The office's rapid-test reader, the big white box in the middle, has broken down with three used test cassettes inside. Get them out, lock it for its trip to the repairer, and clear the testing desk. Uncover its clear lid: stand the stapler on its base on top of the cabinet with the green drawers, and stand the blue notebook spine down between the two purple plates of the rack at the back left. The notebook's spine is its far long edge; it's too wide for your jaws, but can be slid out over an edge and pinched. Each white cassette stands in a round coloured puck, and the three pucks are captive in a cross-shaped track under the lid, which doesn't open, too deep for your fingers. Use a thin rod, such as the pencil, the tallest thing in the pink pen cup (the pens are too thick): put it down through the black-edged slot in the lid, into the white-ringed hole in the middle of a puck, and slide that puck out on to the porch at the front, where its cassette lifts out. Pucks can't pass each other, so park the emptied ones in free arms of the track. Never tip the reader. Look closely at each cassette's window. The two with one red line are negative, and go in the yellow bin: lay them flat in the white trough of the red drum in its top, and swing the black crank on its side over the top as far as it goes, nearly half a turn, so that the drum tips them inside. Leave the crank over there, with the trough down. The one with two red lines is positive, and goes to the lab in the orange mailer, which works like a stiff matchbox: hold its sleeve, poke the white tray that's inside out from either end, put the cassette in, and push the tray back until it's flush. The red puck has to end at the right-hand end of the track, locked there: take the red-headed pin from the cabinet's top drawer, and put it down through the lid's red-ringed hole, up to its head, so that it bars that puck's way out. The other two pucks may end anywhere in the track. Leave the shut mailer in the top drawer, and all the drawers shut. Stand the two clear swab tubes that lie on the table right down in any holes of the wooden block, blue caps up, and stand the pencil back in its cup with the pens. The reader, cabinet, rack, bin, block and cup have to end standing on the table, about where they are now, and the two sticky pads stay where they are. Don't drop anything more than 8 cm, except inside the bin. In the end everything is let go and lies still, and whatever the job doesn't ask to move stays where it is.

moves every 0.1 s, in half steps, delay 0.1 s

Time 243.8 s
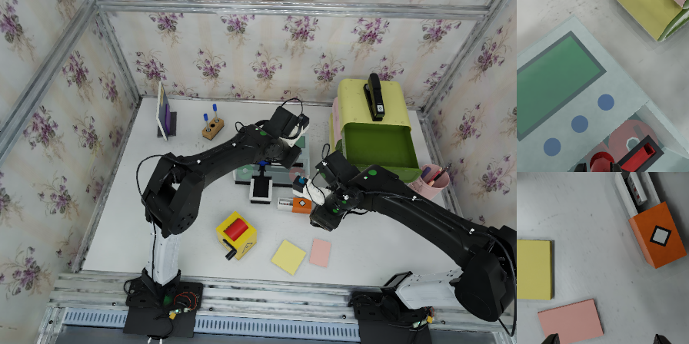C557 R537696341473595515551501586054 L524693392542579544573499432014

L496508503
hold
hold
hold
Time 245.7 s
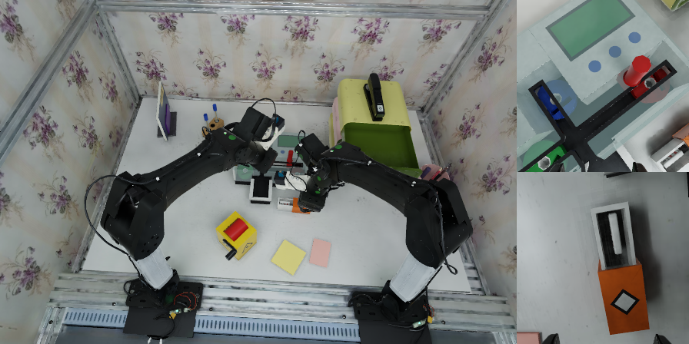C557 R531707358482598505524499597054 L503685382539579546577499436040

R517558513494474481500 L392456481527504480500
R520560498493484485500 L399450484530506478500
R516558497496490489500 L400450481531508480500
R515556495496496491500 L415456483527510482500
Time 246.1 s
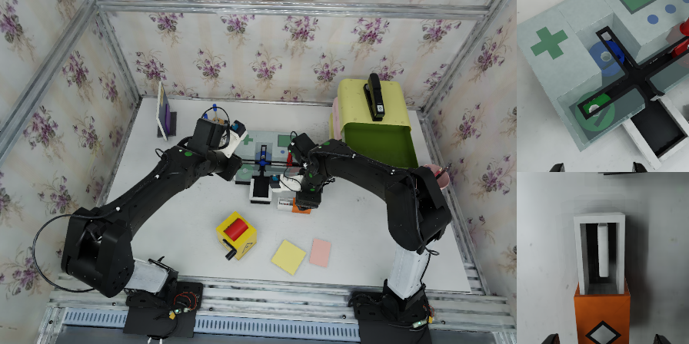C557 R530714361487599502511500599054 L480685378541574554581498441040

R518556490496498491500 L431458483525512485500
R520546486494500491500 L458462486522514485500
R520536486494500491500 L473468487520514488500
R518526486494500491500 L496468491516514491500
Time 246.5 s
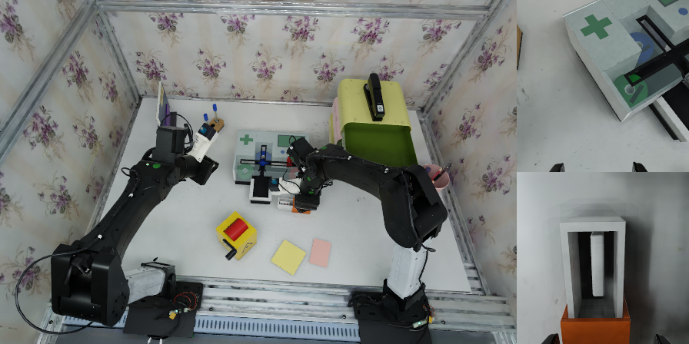C557 R530718362487599503510499599054 L465683376543567560582498443040

R520524486494500491500 L509470494515514493500
R521524483492500491500 L516470497513512495500
R521524482492500491500 L512472498513510495500
R519522484492500491500 L510472498513508495500
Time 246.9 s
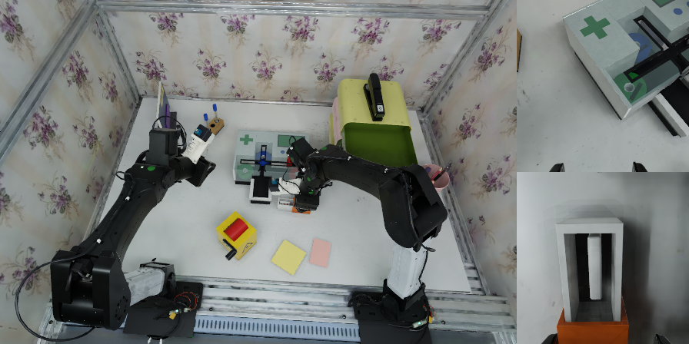C557 R530719362488599503510499599054 L464682375546566560581497441040

R514514489494500493500 L510472498511508496500
R509506494 L508474498509506496500
R505500495 L504484501507504496500
R503500495 L502490502
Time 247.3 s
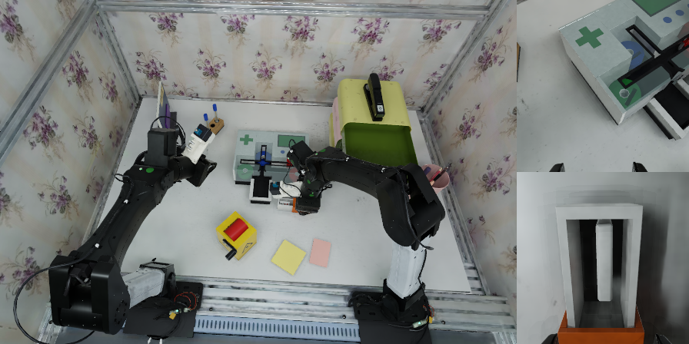C557 R532721361490600501510500599054 L465680375549562561579498438040

R504500497 L500494502
hold
hold
hold
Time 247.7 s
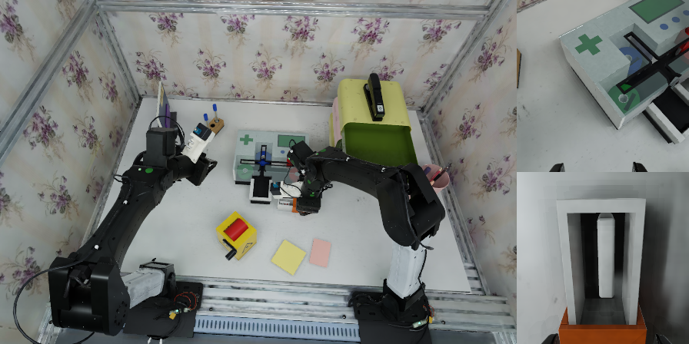C557 R532721361491600500510500599054 L465678375550561562578499437040

hold
hold
R498500498500500500460
R498500498500500500460
R498500498500500500464
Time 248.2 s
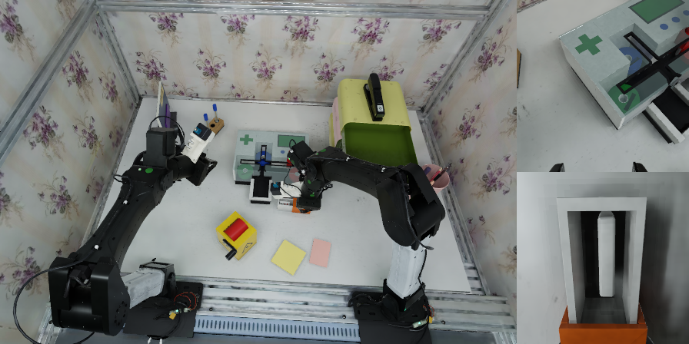C557 R532721361491600500510501599035 L465678375550561562578499437040

R498500500500500500467
R498500500500500500467
R498500500500500500467
R491488514500498500490
R486476531500494500490
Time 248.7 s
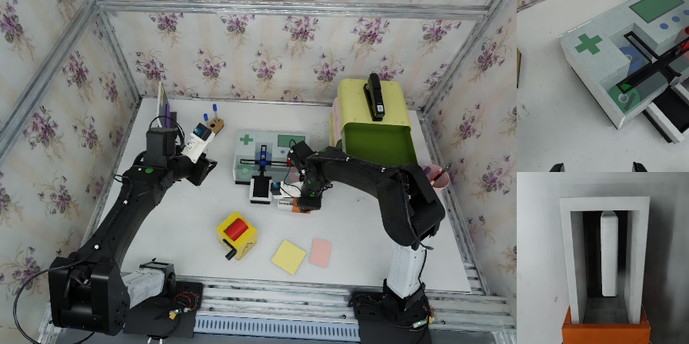C557 R532721361491600500510501599033 L465679375550561561578499437040

R470476533500494502490
R457478529503492504490
R451484518503496504490
R447488509
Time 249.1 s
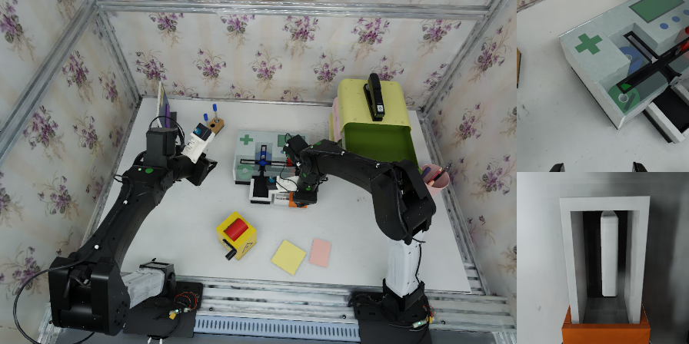C557 R529720365492600500508501600033 L465679375550561561578499437040

R458490504
R458488506
R457486509
R451486512503500505490
